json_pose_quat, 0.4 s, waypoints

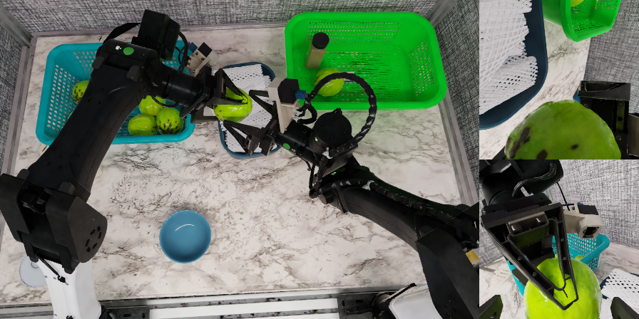R 407 -17 197, 57 82 -6, 78 -57 -28, 92. L 419 6 185, -12 -83 -55, 3 -56 83, 70. Camera 143 5 750, 28 -2 -96, -5 -100 0
{"right": {"position": [0.407, -0.017, 0.197], "rotation": [0.399, -0.687, -0.241, -0.558], "gripper": 0.092}, "left": {"position": [0.419, 0.006, 0.185], "rotation": [0.471, 0.880, -0.014, -0.058], "gripper": 0.070}}

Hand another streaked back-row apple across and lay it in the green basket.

{"right": {"position": [0.424, 0.003, 0.186], "rotation": [0.395, -0.698, -0.232, -0.550]}, "left": {"position": [0.420, 0.007, 0.183], "rotation": [0.469, 0.881, -0.013, -0.058], "gripper": 0.063}}
